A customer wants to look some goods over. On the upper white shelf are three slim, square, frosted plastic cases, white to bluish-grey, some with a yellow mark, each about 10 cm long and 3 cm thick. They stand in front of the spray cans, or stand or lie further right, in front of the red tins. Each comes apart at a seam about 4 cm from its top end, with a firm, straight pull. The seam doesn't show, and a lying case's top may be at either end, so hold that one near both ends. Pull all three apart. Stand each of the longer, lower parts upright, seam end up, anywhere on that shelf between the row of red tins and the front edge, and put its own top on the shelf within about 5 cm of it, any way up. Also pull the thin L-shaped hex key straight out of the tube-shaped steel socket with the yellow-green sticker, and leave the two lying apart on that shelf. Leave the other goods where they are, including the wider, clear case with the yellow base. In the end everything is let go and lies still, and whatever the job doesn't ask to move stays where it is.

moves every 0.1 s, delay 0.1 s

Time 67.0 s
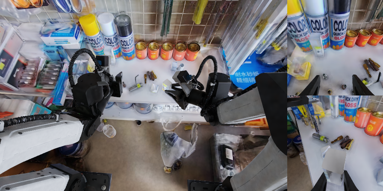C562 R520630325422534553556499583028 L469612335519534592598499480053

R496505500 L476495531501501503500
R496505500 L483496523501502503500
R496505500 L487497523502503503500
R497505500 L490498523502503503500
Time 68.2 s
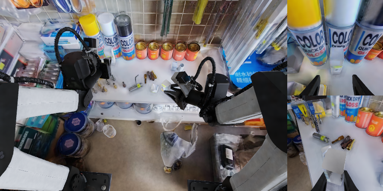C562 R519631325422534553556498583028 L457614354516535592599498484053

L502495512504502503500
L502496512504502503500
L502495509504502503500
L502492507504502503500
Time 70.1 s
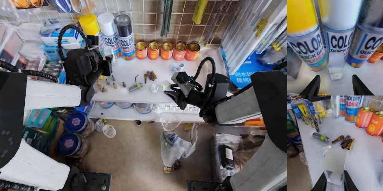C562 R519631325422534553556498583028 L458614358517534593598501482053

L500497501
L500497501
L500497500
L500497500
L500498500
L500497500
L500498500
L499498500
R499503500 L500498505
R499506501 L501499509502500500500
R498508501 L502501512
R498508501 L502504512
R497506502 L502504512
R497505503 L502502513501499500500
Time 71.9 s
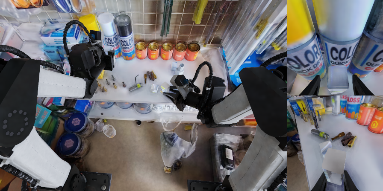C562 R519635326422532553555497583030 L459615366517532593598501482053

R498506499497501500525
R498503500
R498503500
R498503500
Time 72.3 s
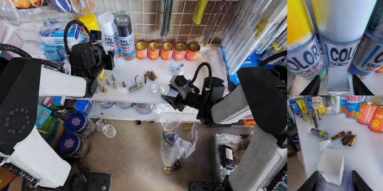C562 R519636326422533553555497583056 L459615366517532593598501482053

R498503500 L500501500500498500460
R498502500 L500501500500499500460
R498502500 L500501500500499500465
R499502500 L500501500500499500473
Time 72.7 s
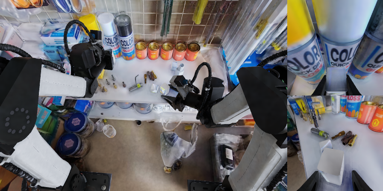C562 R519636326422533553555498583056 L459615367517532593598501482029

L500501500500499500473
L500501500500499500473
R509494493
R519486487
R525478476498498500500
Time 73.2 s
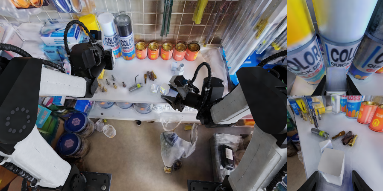C562 R519636326422533553556498583056 L459615367517531593598501482029

R526471468498495501500
R514476463495490501514
R502486459491486502514
R493494456488485502508 L503493489
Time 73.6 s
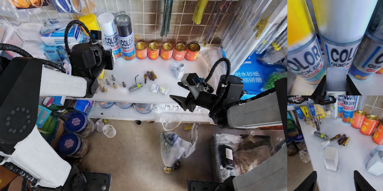C562 R527626320421533551553496585070 L459615367516531594598502483029

R492494457487485503500 L505485478
R493491462489486503500 L510478466497505501490
R495488467491487503500 L514472457495510501490
R496489471492489503500 L514472461495512501490
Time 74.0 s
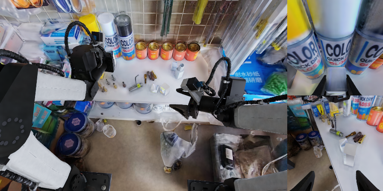C562 R525626312416537540544504590070 L460612362517533593598502482029

R495488470492489504500 L518479459493517502490
R494486468492489504500 L524492454489522503490
R495486473493491504500 L522502458488521503490
R495483472493490505500 L523500455489523502490
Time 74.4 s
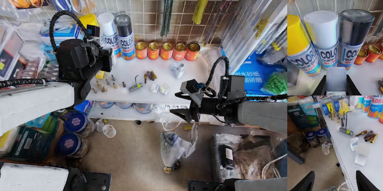C562 R523624305413540528535510593070 L465601352528535589595503469029

R494483470492489505500 L524498452489525502490
R494483473493491505500 L521498457490522501490
R493482469492490505500 L523495454491523500490
R492481465492489506500 L524495451491525499490
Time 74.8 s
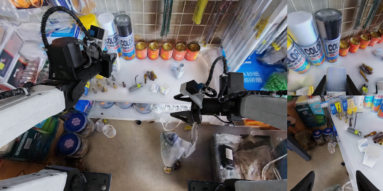C562 R523622302411541521528513595070 L470599344542540581589501454029

R493480471493491506500 L520495458492521499490
R492479468492490506500 L522493456494523497490
R490477464490488506500 L524493453494525496490
R491478469491490507500 L520493460495522496490
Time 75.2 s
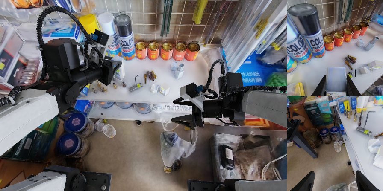C562 R522620296410542510519517597070 L476599334557546568578497437029

R488477462489488507500 L521493456495523495490
R486478455486487507500 L524495452495525494490
R487480461487489507500 L519494459496521495490
R485485471488493506500 L522495454496523493490
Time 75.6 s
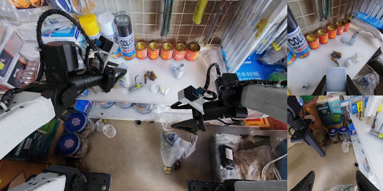C562 R519617289409541499508521597070 L481598327568546557567493426029

R484490480490497506500 L524499449495525492490
R486491485491499505500 L520499455495522493490
R491491488492501505500 L523504449494524492490
R495491489493502505500 L524508444493525491490
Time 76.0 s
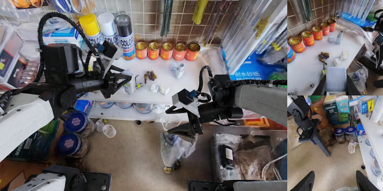C562 R516616286409541492503524597070 L486598320578544545554489417029

R496490489494502505500 L521508449493522492490
R496489488494501505500 L522508446493523491490
R496488488495501506500 L522507445493524489490
R496488488495501506500 L519506450493522490490
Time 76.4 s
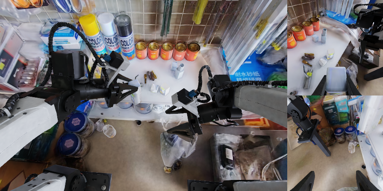C562 R515617286409541493504526597070 L493601309587541527536483408029

R496488488495501506500 L518506452494521490490
R497488488495500505500 L516505455494520490490
R497488488495500505500 L516509455493519490490
R497488488495500505500 L512507461493517491490
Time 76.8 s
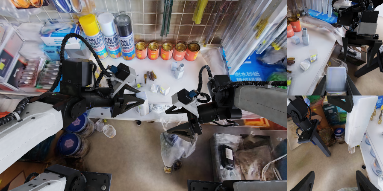C562 R515617286409540493504526597070 L497603301592537514523479405029

R497488488495501505500 L510504466495515491490
R497488488495501505500 L508502470495513491490
R497488488495500505500 L507503471495512492490
R497488488495500505500 L506502472495511493490
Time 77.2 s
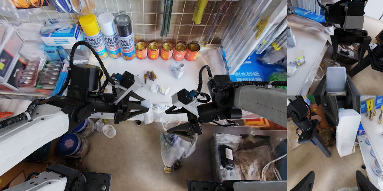C562 R515617286409540493504525597070 L500605295594534504513476404029

R497489488494501505500 L505501474495511493490
R497489488494501505500 L505502474495510493490
R497489488494500505500 L504503474494510493490
R497489488495500505500 L503502474494510494490
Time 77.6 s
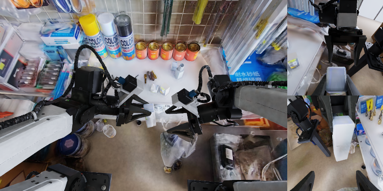C562 R515617286409540493504525597070 L502606293595531500508476403029

R497488488494501505500 L501500478494508494490
R497489488494501505500 L500499480494507495490
R497489488494501505500 L499499481494506495490
R497489488495500505500 L499500480493506496490
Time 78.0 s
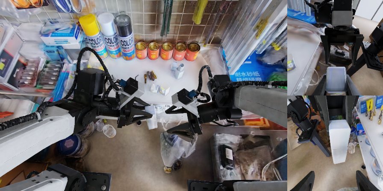C562 R515617286409540493504525597070 L503606292595530497505477403029

R497488488495500505500 L499500480493506496490
R497489488494500505500 L499500480493506496490
R497489488494501505500 L498500481493506496490
R497488488494500505500 L498500481493506496490
R497489488494500505500 L498500481492506496490
R497489488494501505500 L498501481492506496490
R497488488494501505500 L498501481492506496490
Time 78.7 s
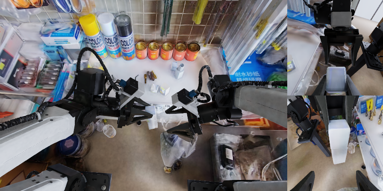C562 R515617286409540493504525597070 L503606291595530497504477403029

R497489488494500505500 L498500481493505496490
R497489488495500505500 L498500481493505496490
R497489488494501505500 L498500481493505497490
R497488488494500505500 L498499482493505497490
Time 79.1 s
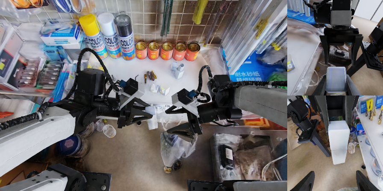C562 R515617286409540493504525597070 L503607291596529497504477403029

R497489488494500505500 L498499482493505497490
R497489488494501505500 L498499482493505497490
R497488488494501505500 L498499482493505497490
R497488488494500505500 L498499482493505497490
R497489488495500505500 L498499482493505497490
R497489488494501505500 L498499482493505497490
R497488488494501505500 L498499483493505497490
R497489488494500505500 L498499485494504497490
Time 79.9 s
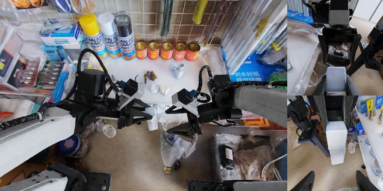C562 R515617286409540493504525597070 L503607289596528494502474404029

R497489488495500505500 L499498490496503498490
R497489488494501505500 L499497493497502499490
R497489488494501505500 L499497495
R497489488494500505500 L499497495
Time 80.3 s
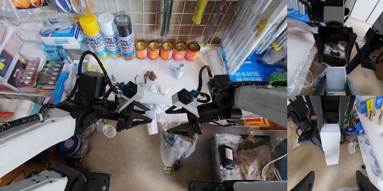C562 R515617286409540493504525597070 L503607288596527492500471404029

R497488488495500505500 L500496496
R497489488494501505500 L500496496
R497489488494501505500 L500496496
R492495492496500505500 L500496497
R486501496499500504500 L500496496
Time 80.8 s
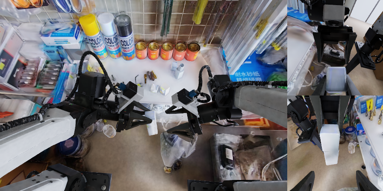C562 R515617286409540493504525597070 L503608288596527492500470404029

R479502492497499506500 L500496496
R477500489495499507500 L500496496
R480496489494500508500 L500496497
R483494491495501507500 L500496497
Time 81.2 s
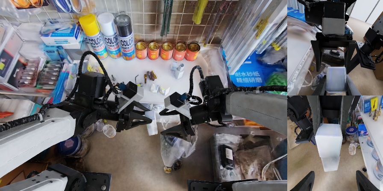C562 R510620285409540491501524597070 L503608288596527492500470404029

R486493492496501506500 L500496497
R487492492497501505500 L500496497
R489492493497501505500 L500496497
R492492492496501505500 L500496497
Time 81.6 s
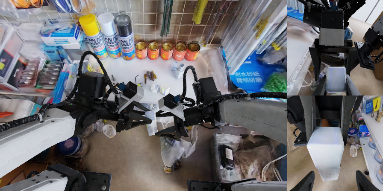C562 R505622285408538492502525597070 L503607287596527491500470404029

R493493492496500504500 L500497497
R492494491497500504500 L500497497
R492495490497500503500 L500498498
R494495490497500503500 L500498498
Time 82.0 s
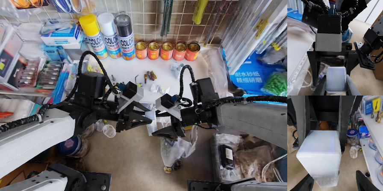C562 R503622284408538492502526596070 L503607287596527491499471404029

R497493492497500503500 L500498498
R499493493498500503500 L500498499
R500494491497499502500 L500498499
R500494490497499502500 L500498499
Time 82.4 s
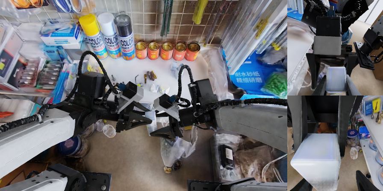C562 R502622285407537493503526596070 L503607287596527491499470405029

R500494489497499502500 L500498499
R500494489497499502500 L500498499
R500494489497499502500 L500498499
R500494489497498502500
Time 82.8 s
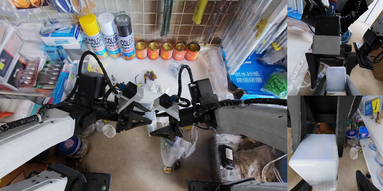C562 R502622285407537493503527596070 L503607287596527491499470405029

R500495489497498502500
R500495489497498502500
R500495489497498502500
R500495489497498502500
R500495489497498502500
R500495489497498502500
R500495489497498502500
R500494490498499502500
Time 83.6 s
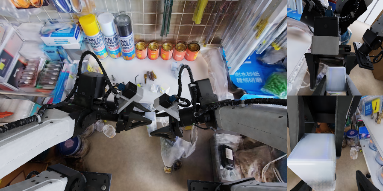C562 R502622285407537493503527596070 L503607287596526490499470405029

R500495491498499502500
R500497492
R500499494497499501500
R500499494497499501500
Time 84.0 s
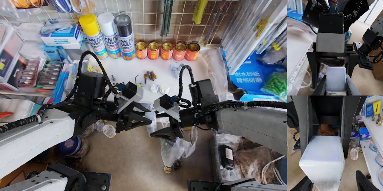C562 R502621284407536493503526597070 L503607287596526490499470405029

R500499495
R500499496
R500499496
R500499496
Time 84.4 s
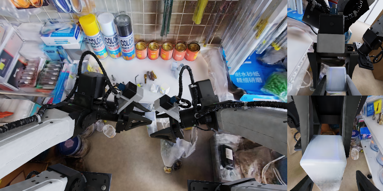C562 R502621284407536492502527596070 L503607287596526490499470405029

R499498494498499501478
R498498491498499501478
R498498489498499501488
R498498490
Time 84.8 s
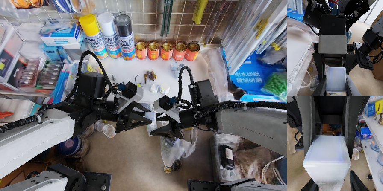C562 R502621283407536491501527596049 L503607287596526490499470405029

R498498494
R499499497
R499499499499501501460
R500498499499501501460
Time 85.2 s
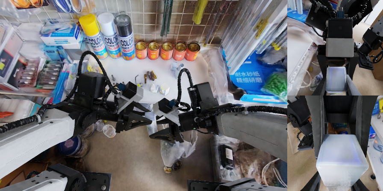C562 R502621281407536490501528596040 L503607286596526490498469405029

R500498499499501501471
R500498499500500502472 L500500503
R499498499500500502472 L500500503
R499498499 L500500503
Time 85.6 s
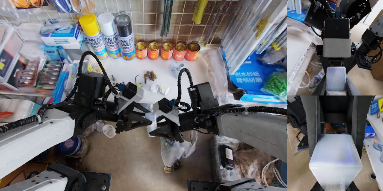C562 R502621281407537491502529596029 L503606286596526489498469405029

R500498499 L500500503
R500498499 L500500503
R500498499 L500500503
R500498499 L500500503
R502506495498501498490 L501492505505500497490
R504514492495502495490 L502484508508501495490
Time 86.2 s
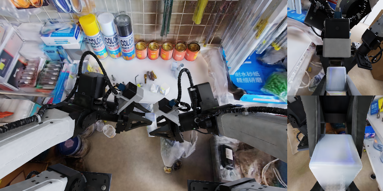C562 R502621281407536491502529596029 L503606286596526489498469405029

R508523487492502490490 L502474510512502492490
R511529484490503487490 L503466511515503489490
R511531484489503486490 L504465511516504489490
R513535480487503484490 L504459512518504487490
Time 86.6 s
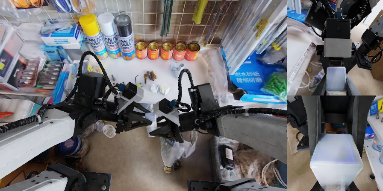C562 R502621281407536492502528596029 L503606286596526489498469405029

R515539478486503482490 L504455513520505486490
R516542476485503481490 L504452513522505485490
R518545474484503479490 L504449514523506484490
R517544475484503480490 L504449514523506484490
R518546474484503478490 L504446514524506484490
R519548473483503477490 L504444514525506483490
R521550471482503476490 L504441514526507482490
R522552469481504475490 L504439515527507482490
R522553469481504475490 L504438515528507481490
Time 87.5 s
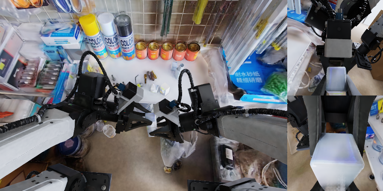C562 R502621280407536492502527596029 L503606286596525489497468405029

R522553469481504475490 L504438515528507482490
R522552469481504475490 L504438515528507482490
R516541476485502479490 L503450510523506485490
R516540476485502479490 L504451509523507485490
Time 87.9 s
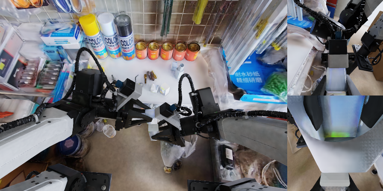C562 R503624278409540492505531595030 L503603287597523490496473404029

R516540476484502479490 L504451509523507485490
R516540476484502479490 L504451509523507485490
R516540476484502479490 L504451509523507485490
R516540476484502479490 L504451509523507485490
R513530482488501485490 L501463507518505489490
R510520488492501490490 L498475505512503493490
R508513492495500494490 L495484503507502496490
R506507497497500497490 L494491502503501498490
R504502501499501499490 L494498500500501499490
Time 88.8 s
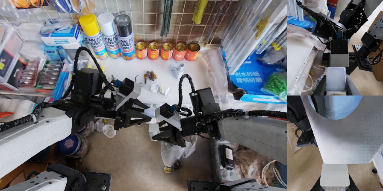C562 R504625277409540491504531595030 L502601289597522491496476403029

R503501502 L495504496497501500490
R505502502 L491505496496500500490
R507502501 L487503498496500500490
R508503501 L486501498496500500490
